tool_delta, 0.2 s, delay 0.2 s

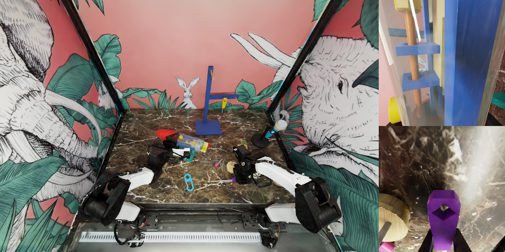R 258 844 298, -11 99 1, 7 1 -100, 22. L -68 715 474, 46 17 87, 1 98 -20, 71. Camera 886, 0 78 62, 100 0 0

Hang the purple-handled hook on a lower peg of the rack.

R501484439520504492478 L494491505503495499459
